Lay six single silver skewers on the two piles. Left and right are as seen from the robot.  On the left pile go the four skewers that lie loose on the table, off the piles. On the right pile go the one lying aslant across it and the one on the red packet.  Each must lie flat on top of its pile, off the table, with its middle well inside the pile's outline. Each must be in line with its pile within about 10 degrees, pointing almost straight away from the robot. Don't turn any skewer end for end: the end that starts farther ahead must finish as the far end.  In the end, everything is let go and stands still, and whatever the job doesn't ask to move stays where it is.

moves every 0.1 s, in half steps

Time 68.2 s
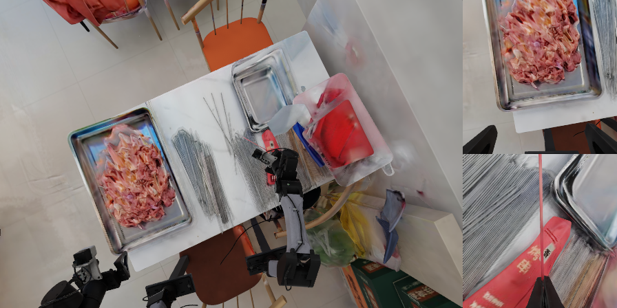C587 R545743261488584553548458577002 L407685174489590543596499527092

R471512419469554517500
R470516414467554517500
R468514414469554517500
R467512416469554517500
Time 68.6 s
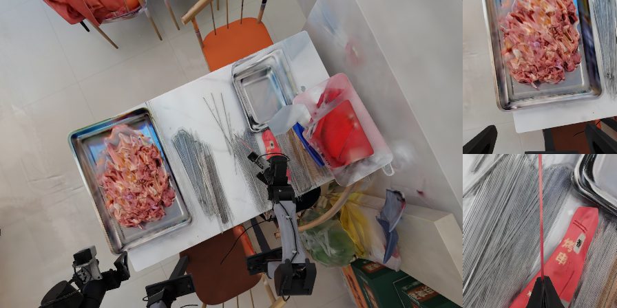C587 R538743250489589544569475568002 L407685174489590543596499527092

R470512414469554517500
R469512416469554515500
R473518419468554515500
R474522421468554515500
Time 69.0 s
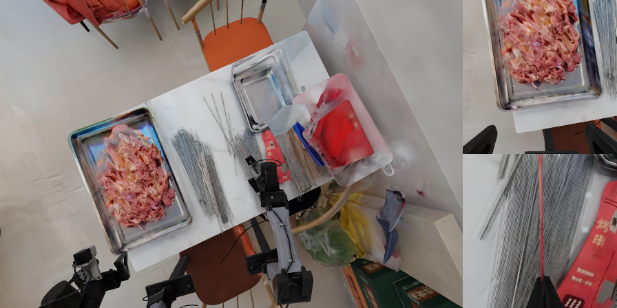C587 R530744240488593534585492553002 L407685174489590543596499527092

R482534432473546510500
R487542437478536507500
R495536453485524501500
R501534469492516498500
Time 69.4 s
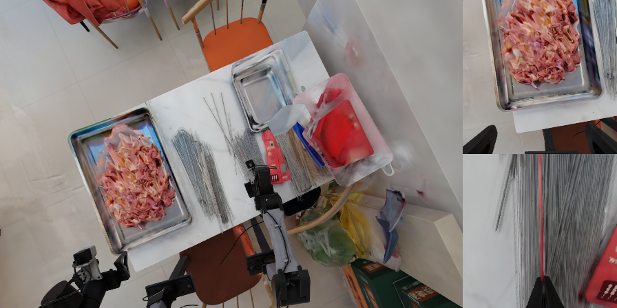C587 R527749232487596526592502539002 L407685174489590543596499527092

R503528486497510497500
R504530493501506496500
R502522499503504495500
R502526499501502494500
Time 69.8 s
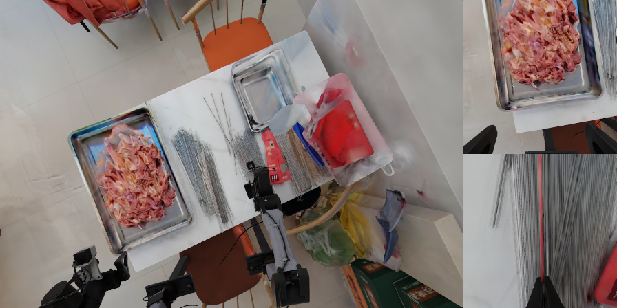C587 R527751231487596525593503536002 L407685174489590543596499527092

R504526501501500494500
R506530501501500494500
R507532498500500494500
R507536496498500493500
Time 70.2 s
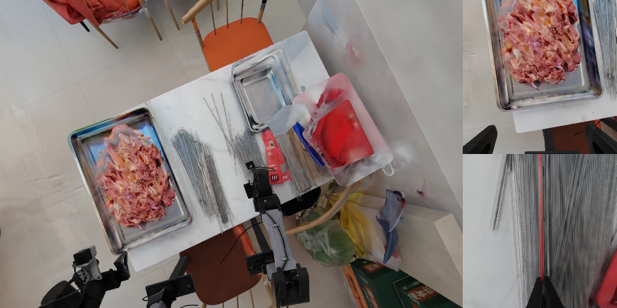C587 R526752231487595527593503536002 L407685174489590543596499527092

R507538496498500493500
R507538496498500493500
R508534494496500493500
R508530494498500493500
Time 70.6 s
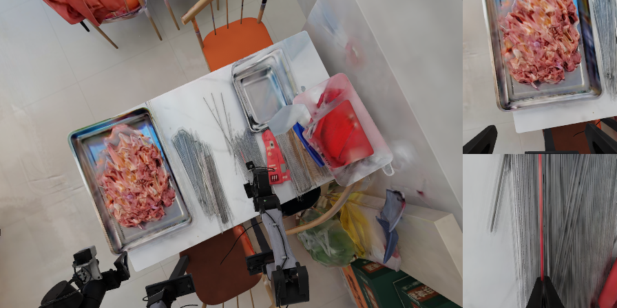C587 R526753231487595527593503536002 L407685174489590543596499527092

R508528494498500493500
R508528494496500493500
R508526494496500493500
R507522496498500493500
